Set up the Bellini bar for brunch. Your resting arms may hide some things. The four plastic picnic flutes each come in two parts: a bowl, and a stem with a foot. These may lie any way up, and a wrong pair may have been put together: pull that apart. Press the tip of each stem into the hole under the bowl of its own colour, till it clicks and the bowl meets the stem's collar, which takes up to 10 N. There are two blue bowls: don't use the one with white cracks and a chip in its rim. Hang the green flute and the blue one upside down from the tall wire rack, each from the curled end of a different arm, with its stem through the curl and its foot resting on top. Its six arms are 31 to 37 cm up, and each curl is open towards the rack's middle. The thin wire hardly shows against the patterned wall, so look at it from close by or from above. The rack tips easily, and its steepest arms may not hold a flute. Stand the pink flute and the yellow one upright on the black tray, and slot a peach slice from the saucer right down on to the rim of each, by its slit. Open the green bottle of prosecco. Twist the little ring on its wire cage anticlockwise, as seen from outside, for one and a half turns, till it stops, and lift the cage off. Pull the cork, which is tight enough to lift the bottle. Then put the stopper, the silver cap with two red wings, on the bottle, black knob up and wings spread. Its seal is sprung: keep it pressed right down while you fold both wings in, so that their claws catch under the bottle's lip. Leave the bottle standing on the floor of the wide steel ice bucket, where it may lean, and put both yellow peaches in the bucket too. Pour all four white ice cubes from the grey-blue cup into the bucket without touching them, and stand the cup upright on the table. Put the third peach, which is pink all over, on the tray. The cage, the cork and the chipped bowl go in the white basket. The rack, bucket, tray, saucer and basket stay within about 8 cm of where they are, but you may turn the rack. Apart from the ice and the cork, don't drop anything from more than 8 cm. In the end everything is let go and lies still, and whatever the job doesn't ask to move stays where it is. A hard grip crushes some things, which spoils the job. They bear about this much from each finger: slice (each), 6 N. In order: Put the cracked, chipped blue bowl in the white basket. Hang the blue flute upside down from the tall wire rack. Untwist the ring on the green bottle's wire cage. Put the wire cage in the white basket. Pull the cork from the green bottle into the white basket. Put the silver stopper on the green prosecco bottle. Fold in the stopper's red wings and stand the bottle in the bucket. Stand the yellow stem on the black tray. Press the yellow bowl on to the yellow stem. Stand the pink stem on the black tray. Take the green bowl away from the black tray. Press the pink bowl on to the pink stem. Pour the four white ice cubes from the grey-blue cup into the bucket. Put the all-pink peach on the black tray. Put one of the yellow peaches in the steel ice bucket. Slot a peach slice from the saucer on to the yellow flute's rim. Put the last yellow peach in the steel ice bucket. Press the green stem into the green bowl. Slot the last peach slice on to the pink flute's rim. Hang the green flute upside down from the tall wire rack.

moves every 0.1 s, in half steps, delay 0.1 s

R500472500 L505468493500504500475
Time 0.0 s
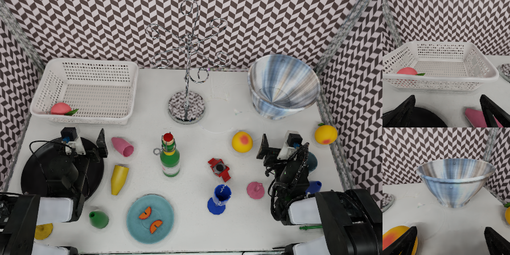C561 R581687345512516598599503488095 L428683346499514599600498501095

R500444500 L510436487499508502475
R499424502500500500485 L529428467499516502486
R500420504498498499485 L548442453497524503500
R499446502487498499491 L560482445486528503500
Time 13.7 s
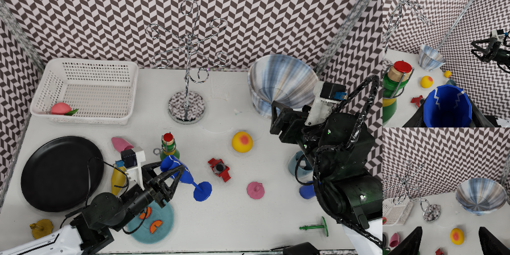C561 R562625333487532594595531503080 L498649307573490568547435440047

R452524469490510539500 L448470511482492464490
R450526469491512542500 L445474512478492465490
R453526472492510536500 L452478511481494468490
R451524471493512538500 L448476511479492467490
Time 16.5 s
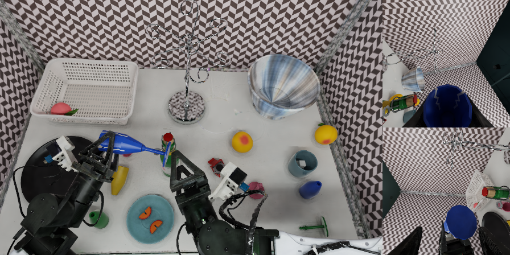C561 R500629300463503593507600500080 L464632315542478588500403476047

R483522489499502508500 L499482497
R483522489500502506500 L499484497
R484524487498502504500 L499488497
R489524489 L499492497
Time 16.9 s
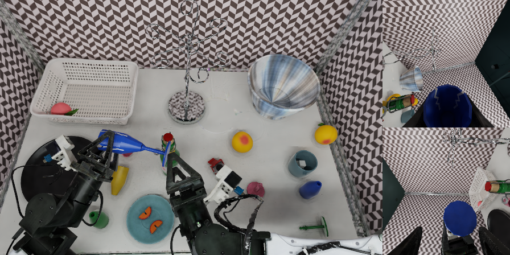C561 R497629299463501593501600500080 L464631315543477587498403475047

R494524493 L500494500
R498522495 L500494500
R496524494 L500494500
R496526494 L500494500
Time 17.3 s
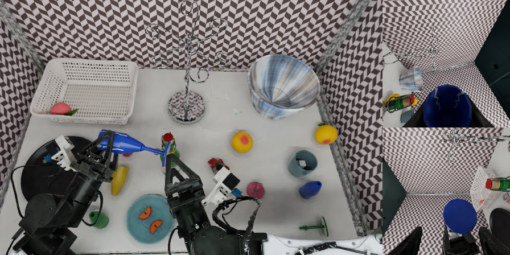C561 R497628299464500593499600499080 L464631315543477587498403475047

R495526496499500493500 L500494500
R495526496499500493500 L500494500
R496526494499500493500 L500496500
R496526494499500493500
R496526494499500493500
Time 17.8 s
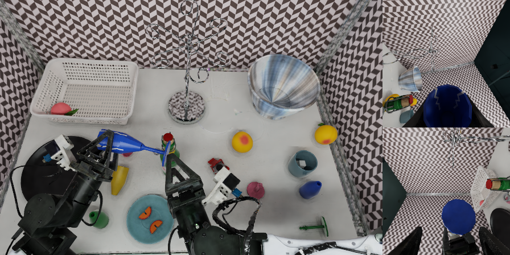C561 R497628299464500593498600499080 L464630315543476587498403475047

R495526496499500493500
R495526496499500493500
R495526496499500493500
R495524496499500493500
R495524496499500491500
R497524497499500491500
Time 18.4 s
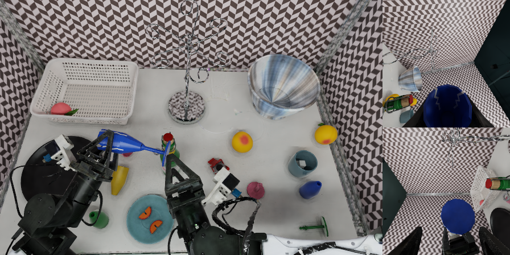C561 R497629299464500593498600499080 L464630315543476587498403475047

R497524497499500491500
R497524497501500492500
R497524497501500492500
R497522497499500491500
R495520496499500491500
R497518497499500491500
R497518497499500491500
R497518497499500491500
R497518497499500491500
R497518497499500491500
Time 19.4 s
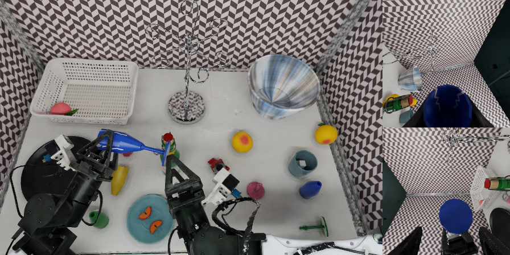C561 R497630298464500593498600499080 L464630315543476587497403474047

R497516497500500494500
R497514497
R498512499
R500508500
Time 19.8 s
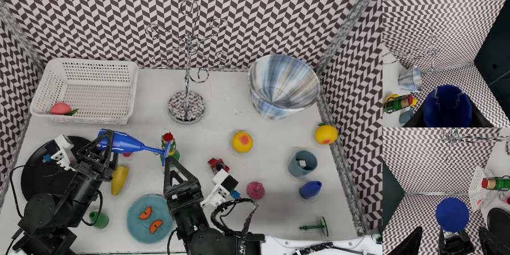C561 R496631298463501593501600499080 L464630315543476587497403474047

R500504500
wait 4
R498504514501508503500
R495504528501514507500
R495502528501512507500
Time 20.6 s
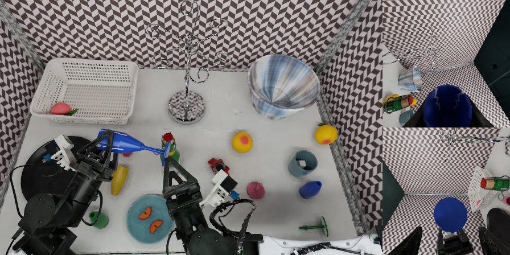C561 R495633298465501594501600499080 L464630315543476587497403474047

R498494530502510510500
R503480529502508512500
R501480529502508512500
R496484524501506507500
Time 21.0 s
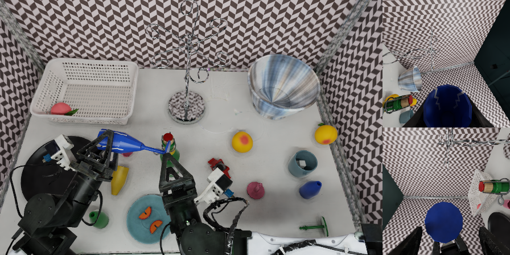C561 R495635303470500595500600499080 L464630315543476587497403474047

R495480522501502507500
R495476522501500509500
R494476524501500507500
R492476520501498507500
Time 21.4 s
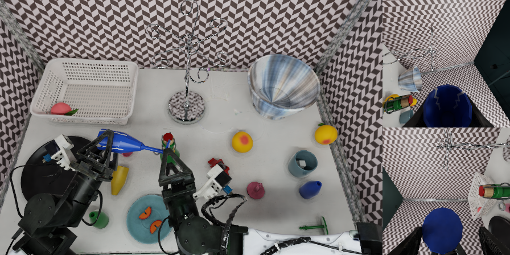C561 R495635305472500596499600500080 L464630315543476587497403474047

R490480513501498507500
R492480510501498507500
R493478506501498507500
R495478507501498507500
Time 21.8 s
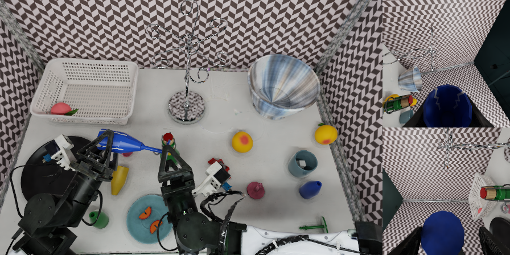C561 R495635306472500596499600500080 L464630315543476587497403474047

R495478507501498507500
R495478507501498507500
R495478507501498507500
R495478507501498507500
R495478507501498507500
R496482505500498506500
R497490503
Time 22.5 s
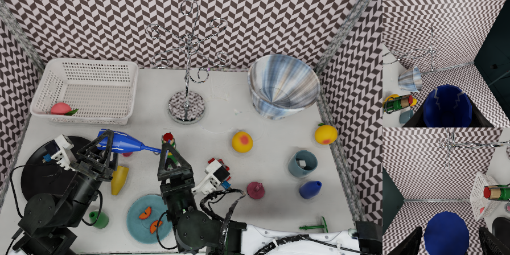C561 R494632307471499596497600500080 L464630315543476587497403474047

hold
hold
hold
R502502501501500498460
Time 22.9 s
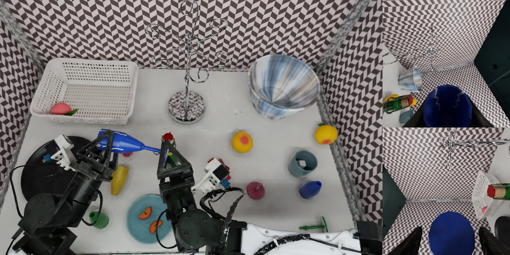C561 R494632307471499596496600500080 L464630315543476587497403474047

R502502501501500498460
R502502501501500498460
R502502501501500498460
R502502501501500498460
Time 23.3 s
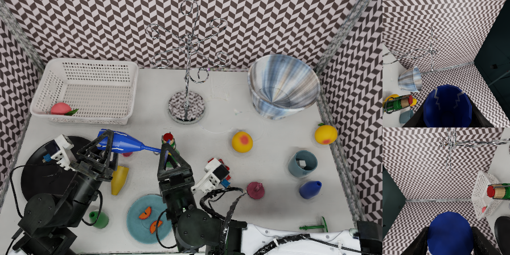C561 R494632307471499596496600500059 L464630315543476587497403474047

R502502501501500498460
R510500502500504500490 L488496502501494498490
R520498504499508502490 L477492503502488496490
R530496506499512502490 L467488506502484494490
R538494507498516504490 L460484507503480493490
R548494509498520504490 L450484510504476491490
R556492510498524506490 L441480512504470491490
R566490514498528506490 L431476515505466489490
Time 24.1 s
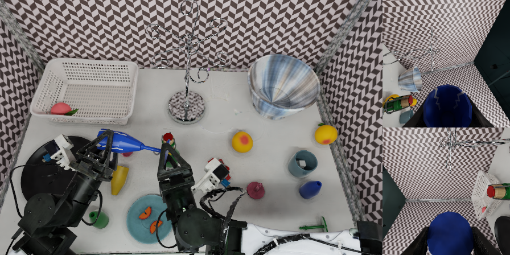C561 R494632307471499596496600500059 L464630315543476587498403474047

R576488516499532508490 L420472515504460484490
R572490515500530506490 L427474513505464487490
R553496507498522504490 L453476504505476489490
R539502501499516502490 L464480502504482491490
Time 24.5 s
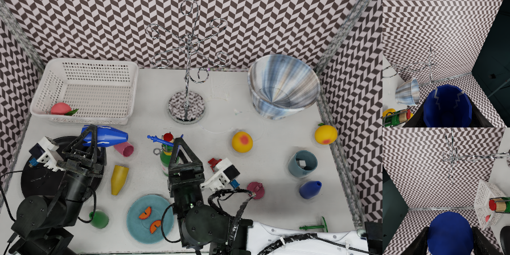C561 R501630310482498598492600501059 L455627317527471592496404471047

R536500502499514502490 L468484504503482493490
R532500502499510502490 L475484503502486494490
R530498502499510502490 L475484503504488495490
R530498502499510502490 L475484503504488495490
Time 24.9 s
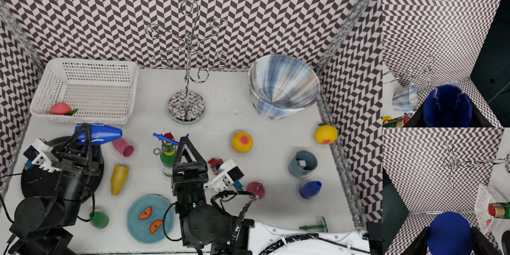C561 R504629310486498599492600501059 L452626317522471593496404471047

R530500500499512502490 L472482504504486495490
R532500500499512502490 L475482503502488494490
R528502501499508502490 L480486502502490496490
R524502499499506502490 L484486502502492496490
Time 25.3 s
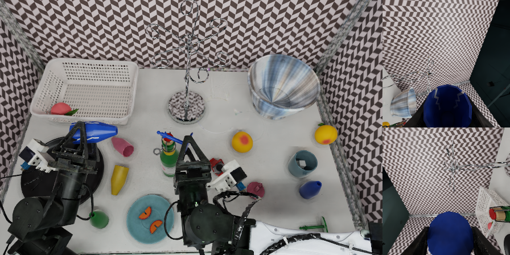C561 R506629311489498599491600501059 L449625318517470594496405470047

R518502499 L489486500502494496490
R514502497 L492486499
R514504497 L492486499
R514504497 L492486499
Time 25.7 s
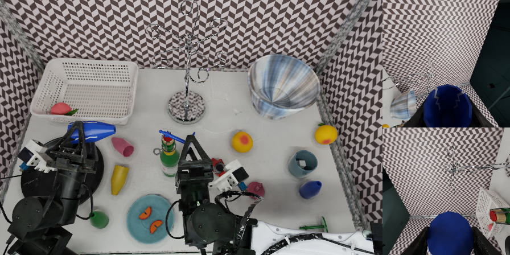C561 R507629311490498599491600501059 L449626318515470594496405470047

R514504497 L492486499
R514504497 L494486500
R514504497 L494486498
R512502498 L494486498
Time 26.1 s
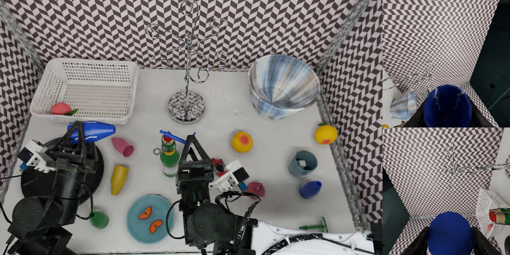C561 R507629311491498600491600501059 L449626318515470594496405470047

R507500499 L494486498
L494486500
L494486500
L496486498
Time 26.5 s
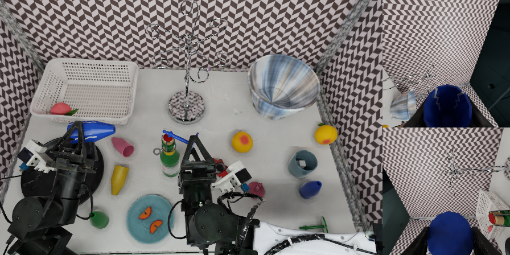C561 R508629311492498600491600501059 L448626318515470594496405470047

L496486498
R525512493492498488490 L523482486509504510490
R548520488484498476490 L550478473517510522490
R550522488485498474490 L552480474516510524490
R556532486481496468490 L557494472518508529490
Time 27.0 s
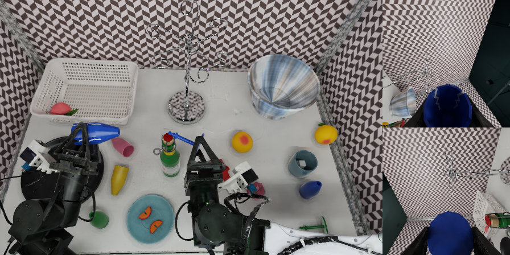C561 R515629310491503600494600497059 L455623315523465591498406465047

R554546485478494458490 L563510474518506534490
R544542488479494461490 L554518479515504532490
R551534487479494463490 L559524479516504535490
R558532485477494462490 L558526476520504536490
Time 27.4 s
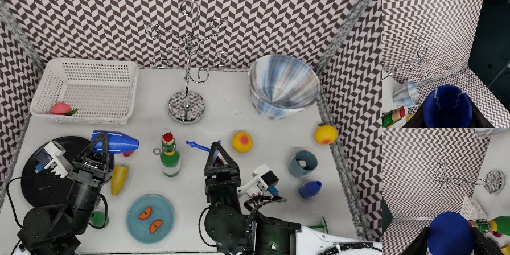C561 R523634307490513599511599488059 L464624311533463587508410458047

R552528489479496467490 L548524479518504529490
R562528487478496465490 L556532475518506534490
R566530486477496462490 L559532473523508533490
R557526487480496466490 L555526473520508530490
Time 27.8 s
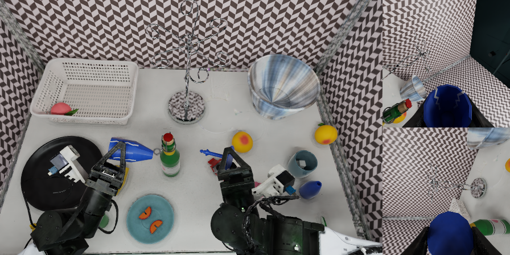C561 R532638306491524597526594479059 L473629308543462582519415450047

R563526485478498465490 L558534474521510533490
R568526483477496462490 L560534471525512534490
R560522486480498466490 L553530472523512529490
R567522485480496466490 L558536470524514532490
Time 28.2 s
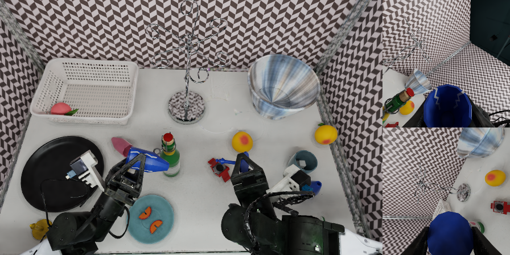C561 R541642304494535594541586470059 L483635305554463576528423443047

R572522484477496462490 L561540467526516532490
R560518486480496466490 L552532469523514527490
R565518484479494463490 L554538468524514530490
R569520481478492460490 L555538467526516530490
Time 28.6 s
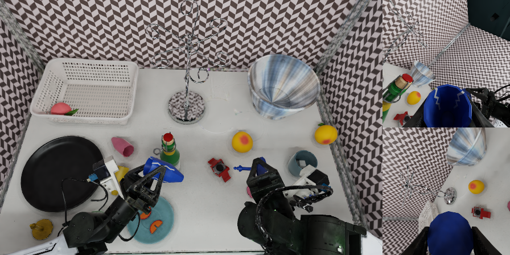C561 R551645302498544590551578463059 L492642302564467569535432435047

R561518484480494464490 L547536470523514527490
R564518481479492461490 L552542468524516530490
R569518481478492458490 L553544466526516530490
R561514484480492464490 L549540471523516527490
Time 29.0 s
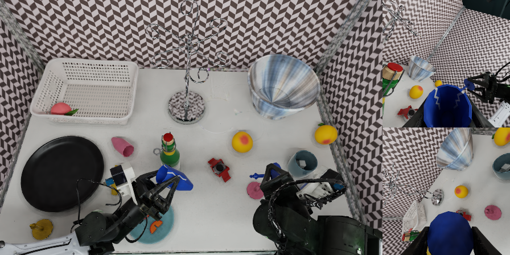C561 R562648299505552585562565457059 L500650299574472561539444427047

R564514481479492461490 L552544469523516529490
R567516480476490458490 L552542468525518528490
R557514483479490463490 L548536472522516524490
R560516481477488462490 L553538472524516525490
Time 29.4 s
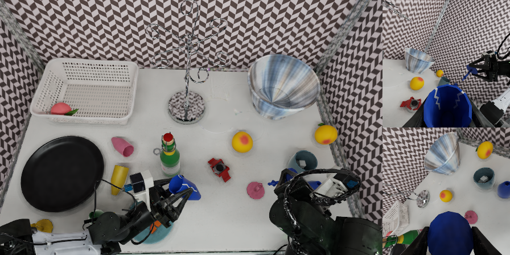C561 R573651297514559580571550451059 L508660295583481553541456420047

R562520482476486460490 L557536472526518526490
R552518485478486465490 L549530475524516521490
R550522484477482462490 L551540476524516525490
R547524487473478461490 L552546474525516528490
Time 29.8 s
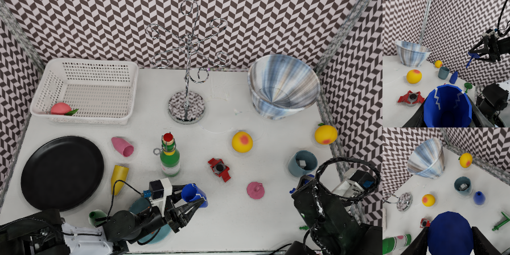C561 R584653294523564573577534446059 L515667292588488545540468414047

R538520492477480467490 L549538477523516523490
R532522496479476467490 L549546477523516527490
R521522502480470470490 L544552477523516527490
R526522504482474471490 L544554477521516528490
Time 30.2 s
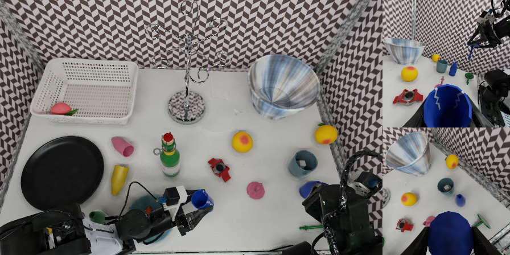C561 R593659290534568565580514442059 L521673290592494538536481409047

R511510509490474478490 L534544482514512523490
R495508517494474484490 L526540485513510521490
R490508520498476488490 L523536486512508518490
R493512517499484491490 L525540487512508518490
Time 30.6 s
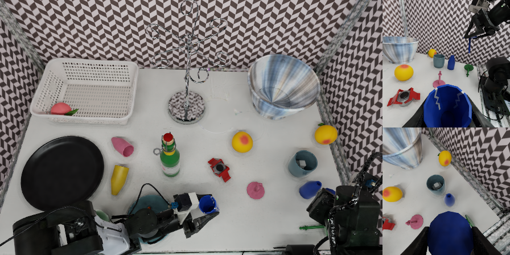C561 R596662290536570562585503448059 L525678288594500533533490406047

R498510514500490494490 L522538488510508517490
R499504513502494494490 L520532489508508516490
R501502513504496495490 L517530490507508514490
R502502512504498495490 L517530490507508514490
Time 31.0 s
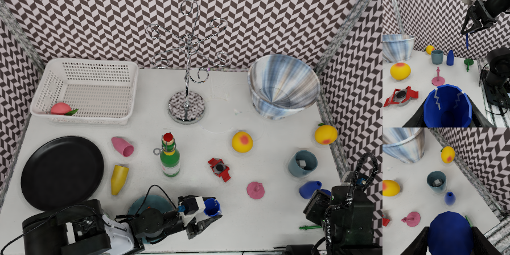C561 R596666290535571561587500451059 L528681287595504531531495405047

R504502510504498495490 L517532490507506514490
R504498510504498495490 L515530489505506513490
R504494510506498496490 L513522490504506510490
R502492512506498496490 L509518493503504508490
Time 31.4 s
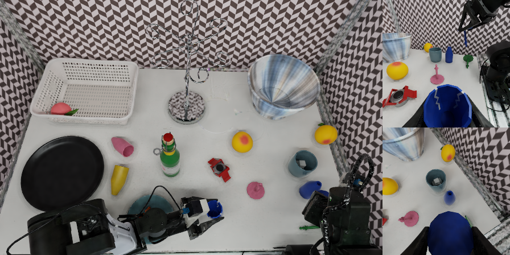C561 R596667290536571561587498452059 L529684286595507529529498404047

R502490512505500498490 L507516494501502507490
R502490512 L507514494502502505490
R502490512 L506514496502502505490
R502490512 L506512496502502505490
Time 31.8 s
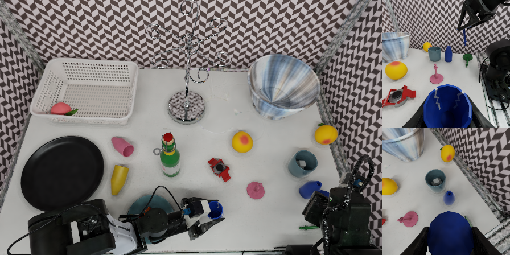C561 R596667290536570561587498451059 L529684286596507529529498404047

R502490512 L506512496
R502490512 L506510496
R502490512 L506510496
R502490512 L506510496
R504490510 L506510496
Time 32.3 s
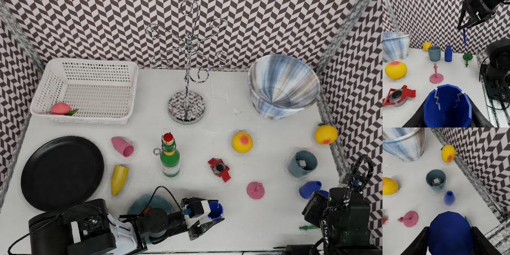C561 R596667290536570562588498452059 L529684286596508529529498404047

R504490510 L506510496
R504490510 L503510497
R502490512 L503510497
R502490512 L501506498
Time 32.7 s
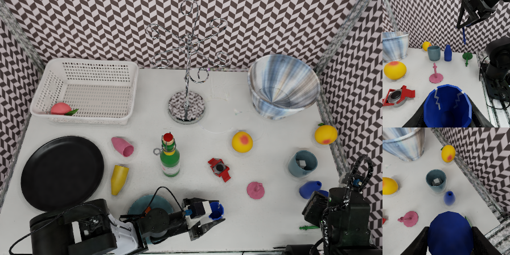C561 R596667290536570562588498452059 L530685286596509528528499404047

R502490512 L501504498
R502490512
R502490512
R518490534516502494490
R535488558524502488490
R543486574532500485490
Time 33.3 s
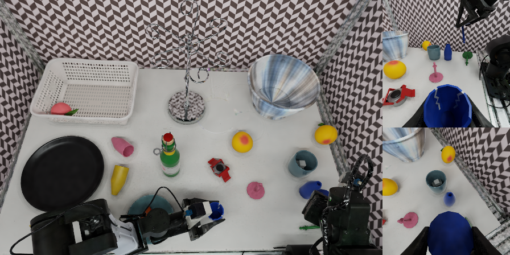C561 R599669291539569561586497448059 L530685286596509528528500404047

R535474584535490484490
R523464581537484485490
R519460575534486486490
R516464565530488486490
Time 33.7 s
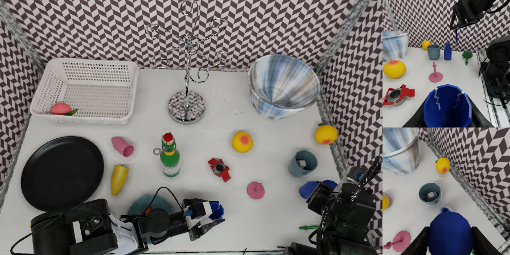C561 R604670299542559568585499448059 L530686285596509528528500404047

R514468556524490488490
R513472547521492491490
R512474540518494492490
R508482532516494494490
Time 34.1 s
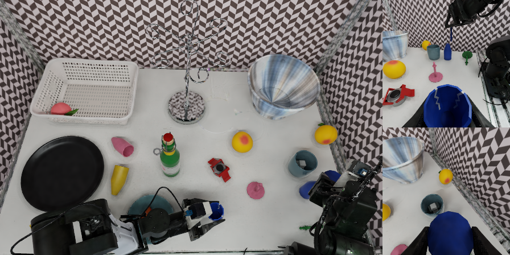C561 R606668305543552574586499450059 L530686285596509528528500404047

R504490526513496495490
R503498523510496496490
R502496520510496496490
R504488517510496496490
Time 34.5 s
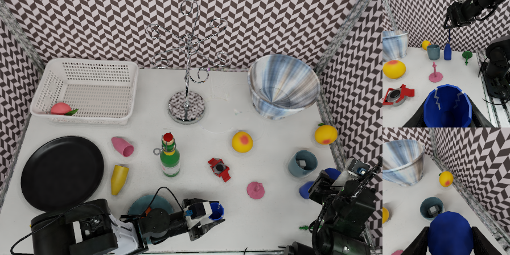C561 R607671306543551575587500450059 L530686285596509528528500404047

R502482516510496496490
R503478514510498496490
R501478513508498497490
R501480513508498497490
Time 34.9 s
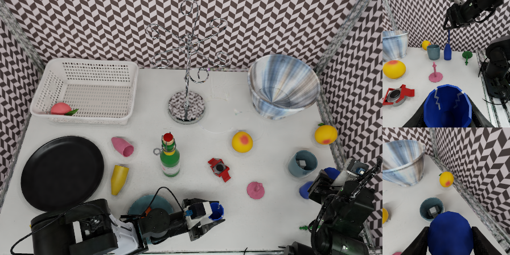C561 R607671307543550575587500451059 L530686285596509528528500404047

R500482511508498497490
R502482512508498497490
R502482512508498497490
R502482512508498497490
R502482512508498497490
R502482512508498497490
R500482511508498497490
R500482511508498497490
R502482512508498497490
R504480517508498497490
R506480522508498497490
R503480523506498496490
R502480520505498498490
R502478516508498497490
